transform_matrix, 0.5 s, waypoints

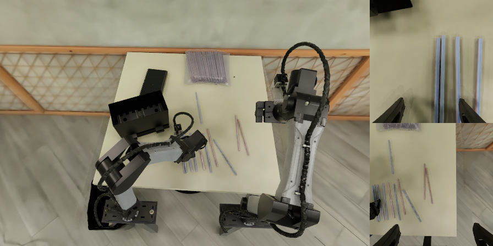R 274 -268 318, 49 1 -87, 1 -100 -1, 93. L 264 44 20, 46 12 -88, 21 -98 -3, 70. Camera -138 -5 952, 50 3 -86, 3 -100 -1
right matrix: 0.872 0.007 0.490 0.274 0.001 -1.000 0.012 -0.268 0.490 -0.010 -0.872 0.318; gripper: 0.093
left matrix: 0.863 0.213 0.459 0.264 0.175 -0.977 0.124 0.044 0.475 -0.027 -0.880 0.020; gripper: 0.070

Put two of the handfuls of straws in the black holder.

right matrix: 0.872 0.007 0.489 0.274 0.001 -1.000 0.012 -0.268 0.489 -0.010 -0.872 0.318
left matrix: 0.879 0.196 0.435 0.259 0.171 -0.980 0.097 0.039 0.445 -0.011 -0.895 0.029
